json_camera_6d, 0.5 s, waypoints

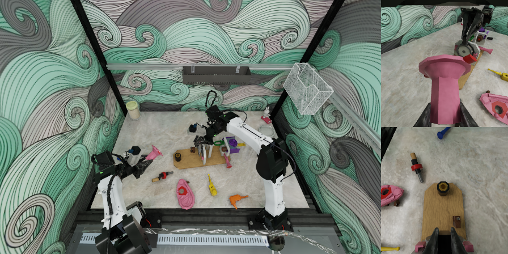R 29 83 839, -69 53 49, -13 -76 63, 16. L -202 154 744, 67 -27 69, 70 54 -47, 35. Camera 861, 0 -65 -76
{"right": {"position": [0.029, 0.083, 0.839], "rotation": [-0.711, -0.376, -0.594, -0.127, -0.762, 0.635], "gripper": 0.016}, "left": {"position": [-0.202, 0.154, 0.744], "rotation": [0.242, -0.801, -0.548, 0.698, 0.536, -0.475], "gripper": 0.035}}

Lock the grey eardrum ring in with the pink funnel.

{"right": {"position": [0.037, 0.089, 0.846], "rotation": [-0.698, -0.386, -0.603, -0.141, -0.752, 0.644], "gripper": 0.000}, "left": {"position": [-0.202, 0.154, 0.744], "rotation": [0.243, -0.800, -0.548, 0.698, 0.537, -0.474], "gripper": 0.000}}
